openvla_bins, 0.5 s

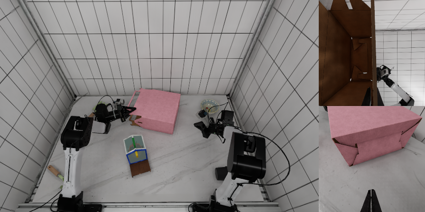R 209 110 950, -68 -7 73, 61 -62 50, 0. L -155 23 1013, 94 -25 21, -1 -66 -75, 3. Camera 898, -1 -66 -75

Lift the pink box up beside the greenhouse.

128 128 128 128 128 128 0 127 124 124 131 126 131 1
